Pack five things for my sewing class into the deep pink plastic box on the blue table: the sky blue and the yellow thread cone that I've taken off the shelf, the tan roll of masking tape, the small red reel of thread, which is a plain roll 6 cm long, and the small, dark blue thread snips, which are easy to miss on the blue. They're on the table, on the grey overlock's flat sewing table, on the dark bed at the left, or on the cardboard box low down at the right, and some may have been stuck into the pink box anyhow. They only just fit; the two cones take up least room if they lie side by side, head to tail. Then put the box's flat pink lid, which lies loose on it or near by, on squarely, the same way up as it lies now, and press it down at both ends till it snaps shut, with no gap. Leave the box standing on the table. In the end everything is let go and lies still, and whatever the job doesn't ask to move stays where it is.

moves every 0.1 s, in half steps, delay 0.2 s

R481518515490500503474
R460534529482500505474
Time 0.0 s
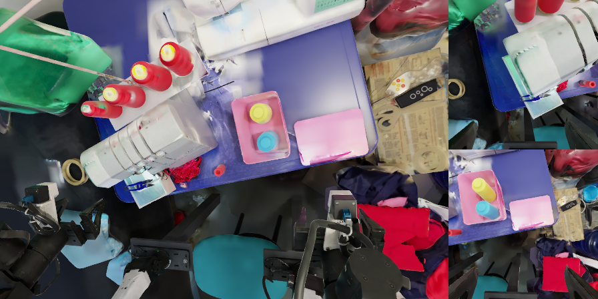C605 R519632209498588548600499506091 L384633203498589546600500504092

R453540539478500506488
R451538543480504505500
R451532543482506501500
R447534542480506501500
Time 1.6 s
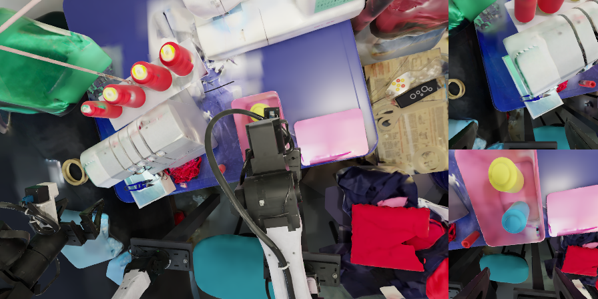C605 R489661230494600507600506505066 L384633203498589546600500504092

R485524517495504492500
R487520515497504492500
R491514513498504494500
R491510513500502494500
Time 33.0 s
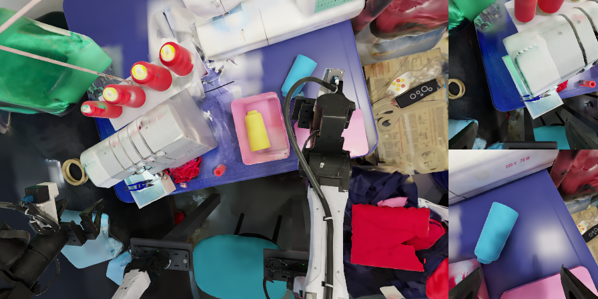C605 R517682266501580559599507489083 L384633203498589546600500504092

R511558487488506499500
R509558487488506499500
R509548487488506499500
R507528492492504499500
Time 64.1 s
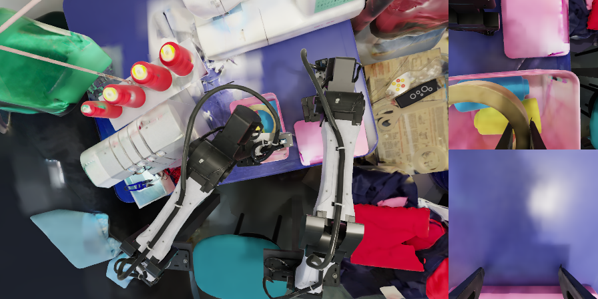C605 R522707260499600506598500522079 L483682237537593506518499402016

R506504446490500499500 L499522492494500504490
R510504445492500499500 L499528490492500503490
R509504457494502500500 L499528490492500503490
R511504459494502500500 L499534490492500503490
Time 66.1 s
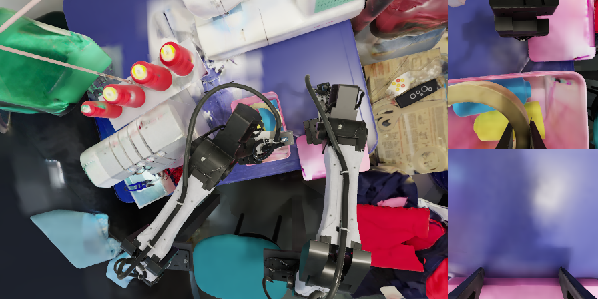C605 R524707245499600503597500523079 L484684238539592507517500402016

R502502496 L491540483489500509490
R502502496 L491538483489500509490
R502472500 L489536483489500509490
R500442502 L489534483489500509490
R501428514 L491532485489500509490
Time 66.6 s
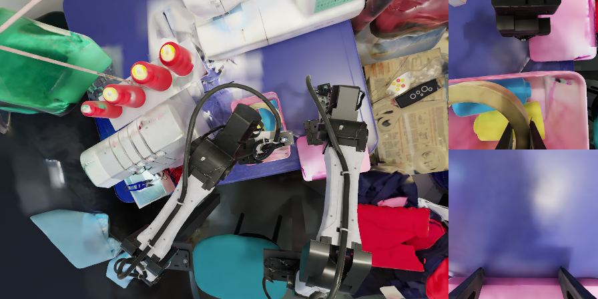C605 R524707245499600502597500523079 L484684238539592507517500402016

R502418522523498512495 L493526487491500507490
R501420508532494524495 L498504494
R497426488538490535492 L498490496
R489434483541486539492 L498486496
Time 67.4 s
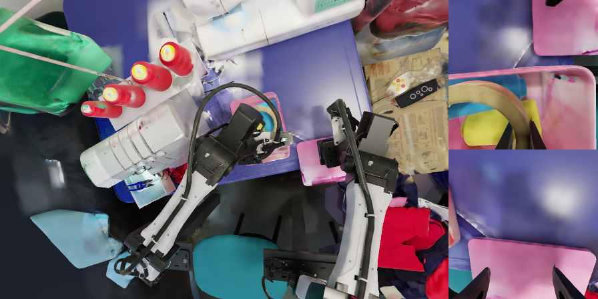C605 R526697233476596517595519526062 L482688236536593502517495402016

R458450475552476530500 L502474504
R454450475554476528500 L502476504
R448454474556476526500 L502476504
R444456474556476526500 L504478506
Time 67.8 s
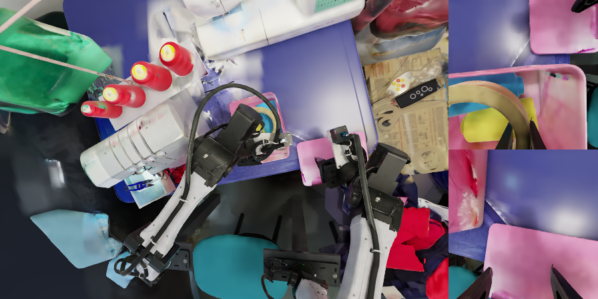C605 R523695227463587533590525536060 L482687235535594501517494402016

R432458469555474524500 L504478506
R424460469555474524500 L504478506
R414464468549472521500 L502480506
R410468468543472521500 L502482506
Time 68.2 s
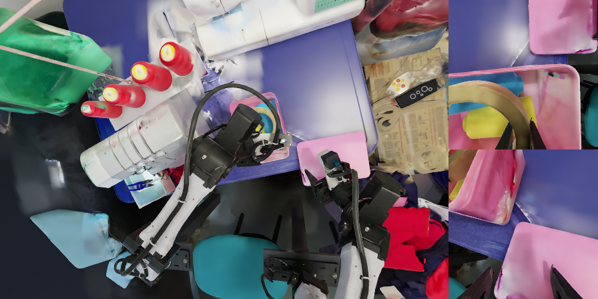C605 R516693220451571550584523550060 L482685235535594501517495402016

R420472474535476518500 L502482506
R414474474529474520500 L502484506
R412478472525472520500 L502482506
R406482470523472520500 L502484506
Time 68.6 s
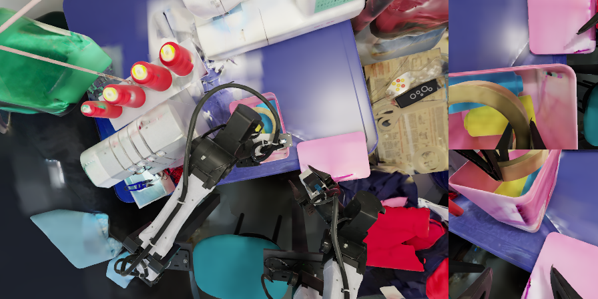C605 R505693214440556558576516563060 L482684235535594501517494402016

R431480479515480517500 L502484506
R431482479511478517500 L502484506
R425484481517474517500 L502484506
R423486477517472517500 L502484506
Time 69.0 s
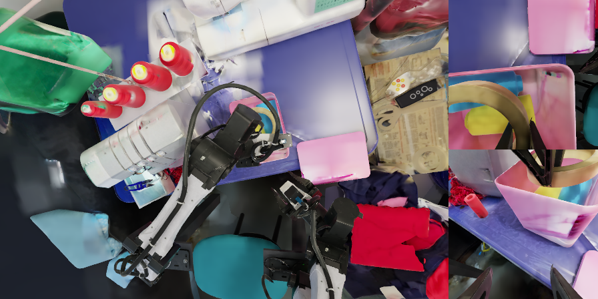C605 R492693208430545555566513574060 L482684235535594501517494402016

R417498476511470519500 L502484506
R415500484511468517500 L502484506
R425504487505472514500 L500490504
R437504488501478514500 L498496502
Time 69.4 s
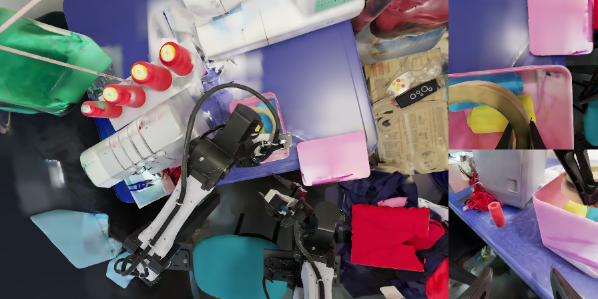C605 R481693206421535551556505583060 L482682235536593502517495402016

R444502494501482512500
R448502496497486510500 L498498500
R456502497495488508500
R464500502498492506500
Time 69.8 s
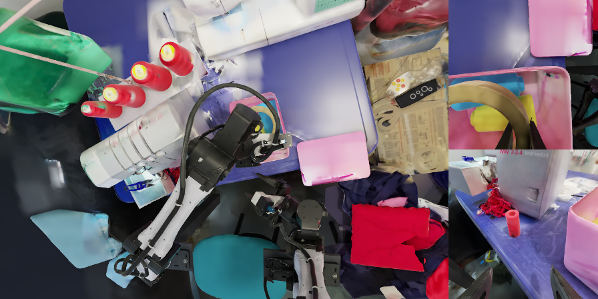C605 R471694205414528542545503589060 L482681236536593502517496402016

R472502506500494504500
R473500508 L500496502
R475500510502496502500 L500496502
R475498512
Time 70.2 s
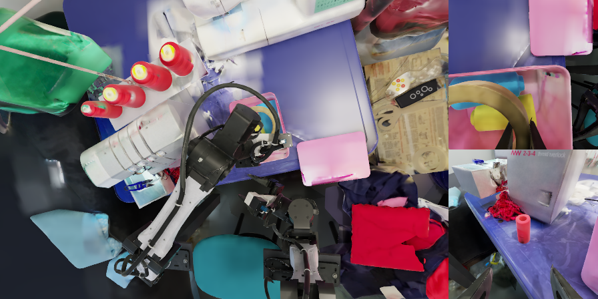C605 R467695203411526538541504591060 L482681236536593502517496402016

R475500512502496502500
R481496515
R487494515
R489490519
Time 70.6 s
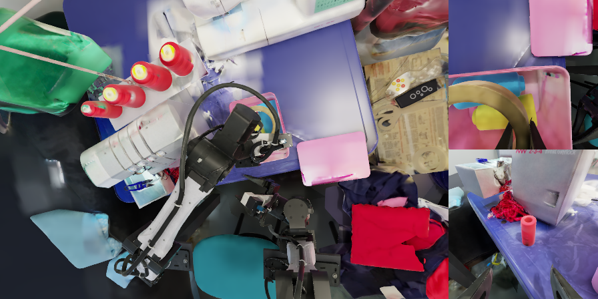C605 R464696202410526536539505592060 L482681236536593503517496402016

R489490519
R489490517
R489490519
R493492516
R495496510
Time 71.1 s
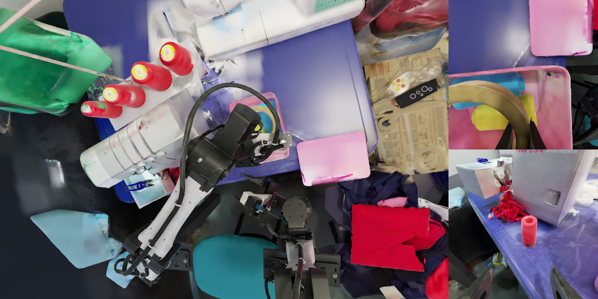C605 R464696203410525536538504592060 L482681236536593503517496402016

R498498504
hold
hold
hold
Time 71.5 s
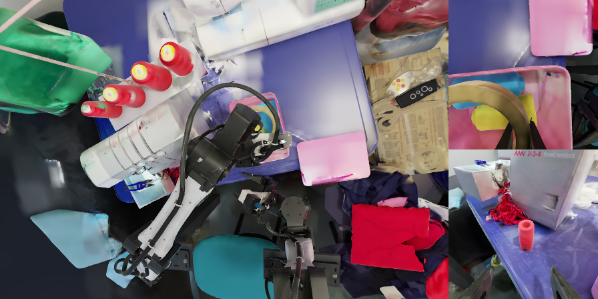C605 R463695205410524537539503592060 L482681236536593503517496402016

hold
R487502507502500500495 L498508498
R475502512502500500495 L494514496
R467508518500500500492 L494524494
R464510522500502500494 L493516491498500502490
R462512525 L496502496
R462514523498506498500 L496500496
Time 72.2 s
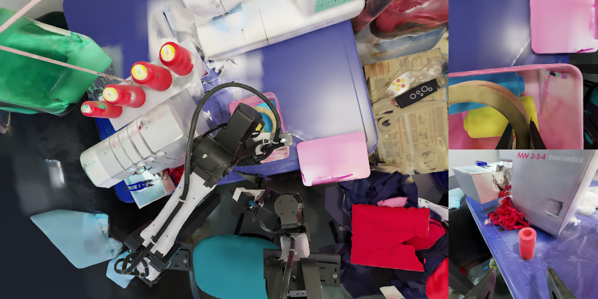C605 R457696207409523535536500593050 L482687236534594501517494402016

R471512520498506498500 L496504496
R477510518498506498500 L496504496
R481510517498506500500 L496500496
R483508515 L496500496
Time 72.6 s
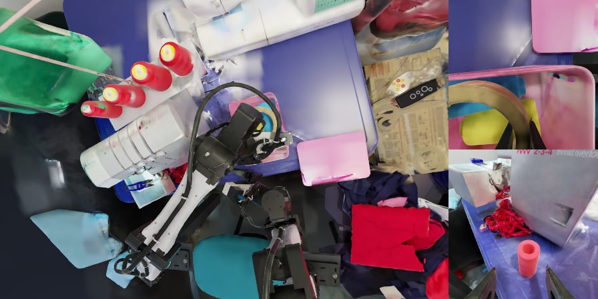C605 R452697209409523535536500593050 L482689236534594501517494402016

R487508511 L496496494
R489506509 L496496494
R489504509 L496498494
R487506509 L496502494
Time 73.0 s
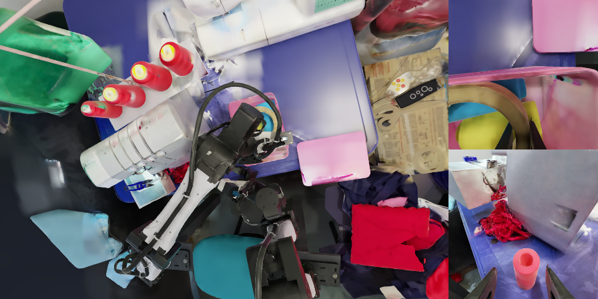C605 R448698211410523536537501593050 L482691236535594501517494402016

R487506509 L498506494
R491506507 L498506494
R498504504 L496506494
L496506494
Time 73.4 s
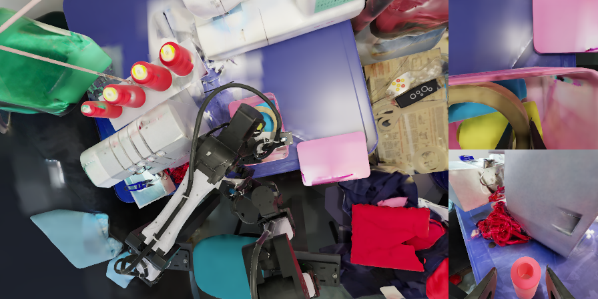C605 R446699212410523536537501593050 L482691236535594501517495402016

L496506494
L496506494
L496506494
L496506494
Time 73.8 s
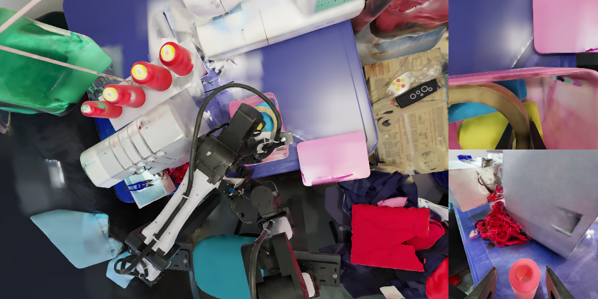C605 R446699213410523537538501593050 L482691236535594502517495402016

L496506494
L496506494
L496506494
L498506494
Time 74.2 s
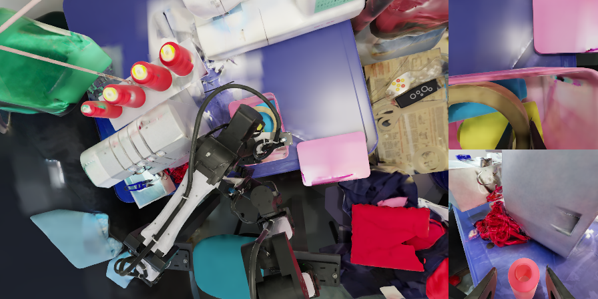C605 R446699213410524537538501592050 L482691236536593502517496402016

L498506496
L496506496
R500500500500500500495 L498506496498500502514
R500500500500500500495 L498506496498500502512
R500500500500500500493 L498506496498500502509
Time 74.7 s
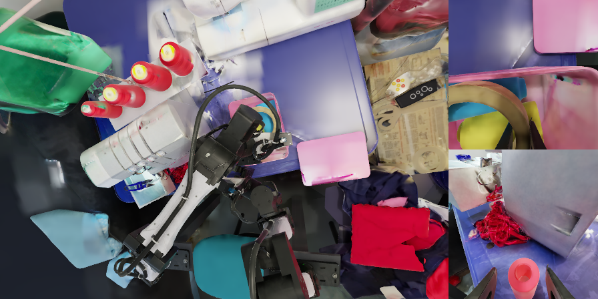C605 R446699213410524537538501592048 L482691236536593502517496402017

R500500500500500500493
R500500500500500500493
R500500500500500500493
R500500500500500500493
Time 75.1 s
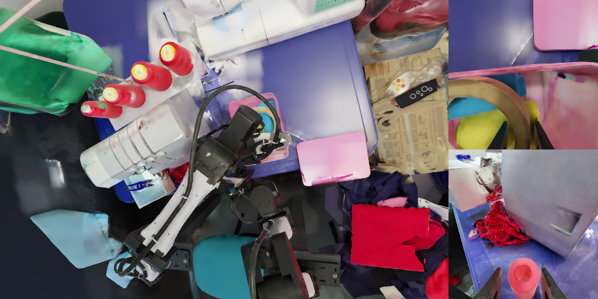C605 R446699213410524537538501592038 L481692236534594502517496402026

R500500500500500500493 L502496500
R500500500500500500493 L502496502
R500500500500500500493 L504496502
R500500500500500500493 L504496502
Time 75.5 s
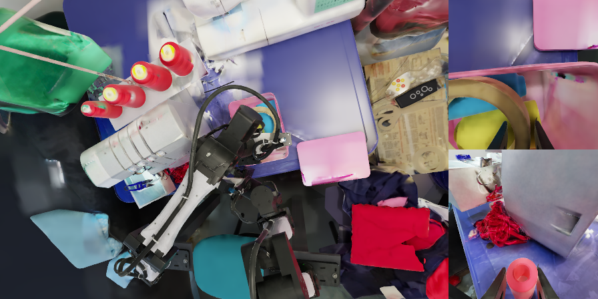C605 R446699213410524537538501592027 L481692235534594502517496402026

R500500500500500500493 L504496502
R500500500500500500495 L504498502
R500500500500500500495 L506498502
R500500500500500500506 L504498502
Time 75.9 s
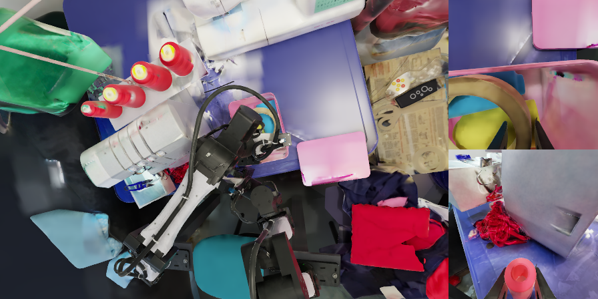C605 R446699213410524537538501592026 L481692235534594501517495402026

L504498502
hold
hold
hold
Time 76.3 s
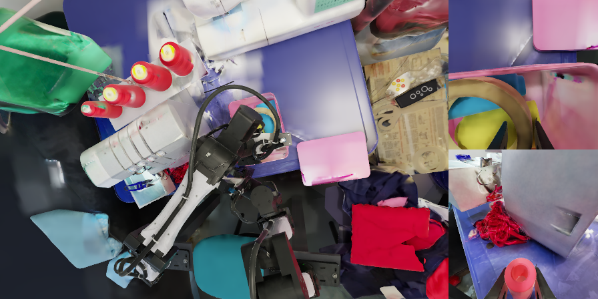C605 R446699213410524537538501592026 L481691236535594502517495402026

hold
L500478500502500498500
L500454502504500496500
L500426500509500493500
L502406500513500489500
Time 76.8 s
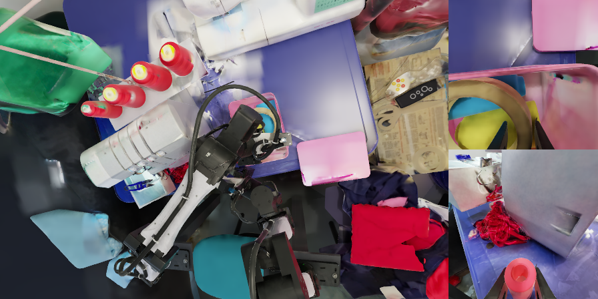C605 R446699213410524537538501592026 L481690235535594501517495402026

L498398496515500489500
L491382481517498489518
L484372467517498489518
L473378450513498493509
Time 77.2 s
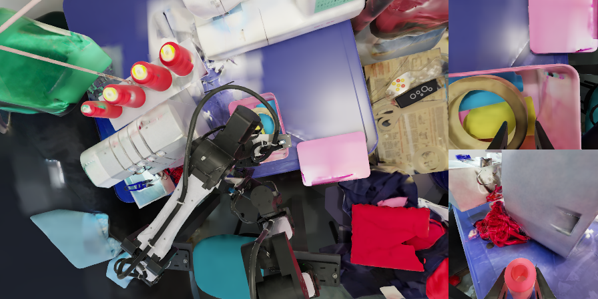C605 R446699213410524537538501592026 L481682235537593504517497401035

L475414456508498497500
L473438448
L468450436
L463442423502498504500
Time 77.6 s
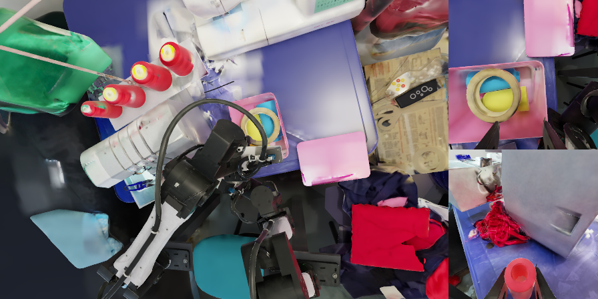C605 R446699213410524537538501592026 L478667230541591509518502402044

L470440438506498502500
L462442439508496503500
L450454436506496504500
L441458430504496506500
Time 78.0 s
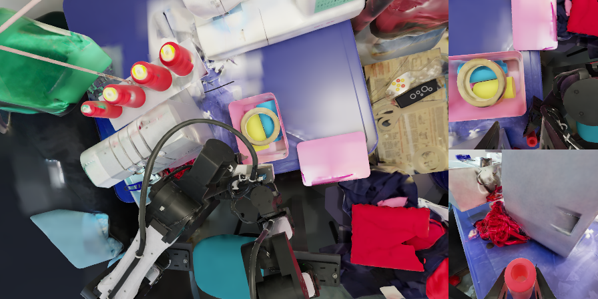C605 R446699213410524537538501592026 L475661221540591508518501402044

L454462445504498504500
L445466450506498502500
L433476449504498504500
L419474446504498504500
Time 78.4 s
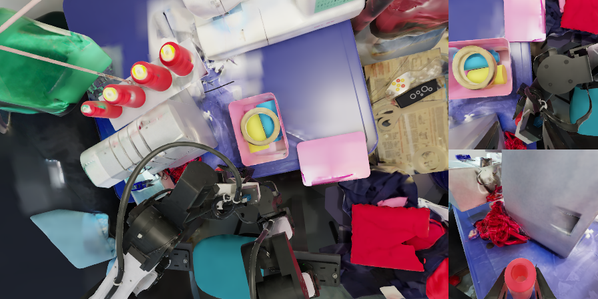C605 R446699213410524537538501592026 L467655212539591508518501402044

L432474461506498502500
R500484502498500498500 L426478467508500501500
R500466504 L418488466
R500450506498502498500 L406490462504502500500
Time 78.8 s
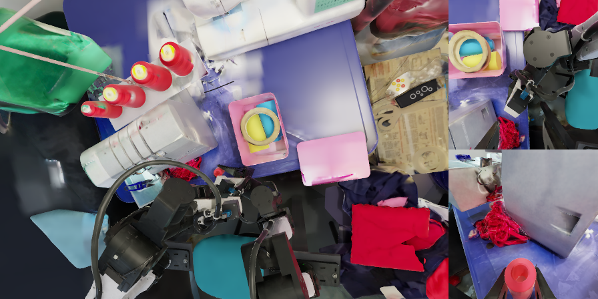C605 R446699213410524537538501592026 L459652205539592509520501402044

R499448508 L430488467506504496500
R499438510506504498500 L432490467506506494500
R501436508500506494500 L426496465506506494500
R501420510503506492500 L414498464506504494500
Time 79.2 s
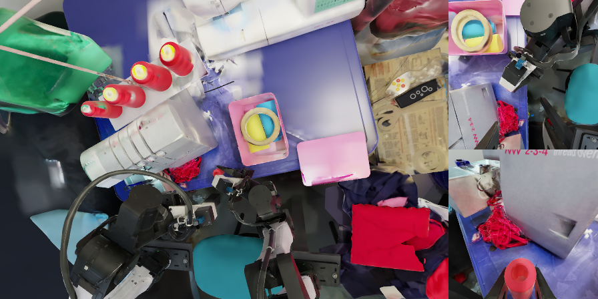C605 R446696212411530536539506592026 L445651202539591511522502403044

R499424516508506497500 L436496468506506494500
R503432510506506494500 L438498466509508493500
R510444501499508488500 L432504463509508491500
R514434497501510484500 L419504460511506491500
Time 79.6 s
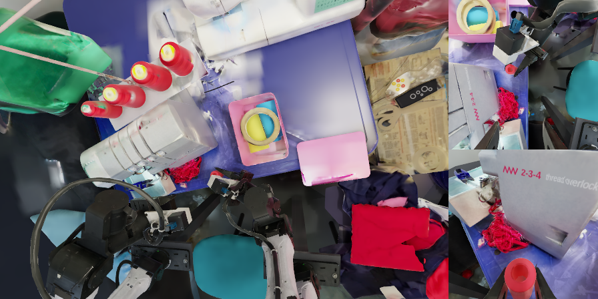C605 R447689212415537536543510590026 L433650199542590514525504403044

R507434509511506491500 L448500468513508493500
R513438513509506489500 L452504467515510491500
R521450509499508482500 L442514464513506491500
R525444510501508482500 L434516463513504491500
